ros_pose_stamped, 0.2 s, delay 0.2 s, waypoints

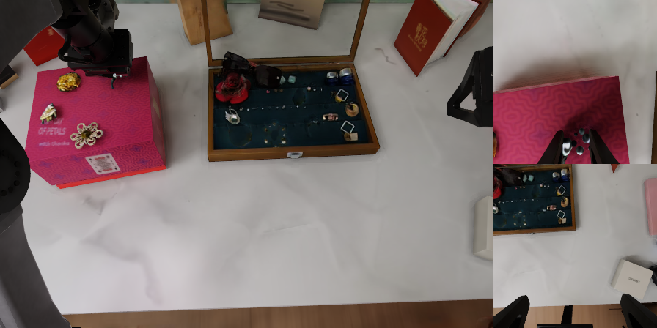R 275 -272 305, 44 0 -90, 0 -100 0, 92. L 512 253 126, 38 3 -93, 8 -100 0, 26. Camera 56 -2 559, 49 1 -87, 1 -100 0
right_pose: {position: {x: 0.2751, y: -0.2719, z: 0.3048}, orientation: {x: -0.974, y: -0.002, z: -0.228, w: 0.002}}
right_gripper: {position: 0.0920}
left_pose: {position: {x: 0.5115, y: 0.2528, z: 0.1259}, orientation: {x: -0.980, y: -0.040, z: -0.193, w: 0.009}}
left_gripper: {position: 0.0263}

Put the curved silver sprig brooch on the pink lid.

right_pose: {position: {x: 0.2750, y: -0.2719, z: 0.3049}, orientation: {x: -0.974, y: -0.002, z: -0.228, w: 0.002}}
left_pose: {position: {x: 0.5262, y: 0.2639, z: 0.1260}, orientation: {x: -0.977, y: -0.040, z: -0.209, w: 0.008}}
left_gripper: {position: 0.0235}
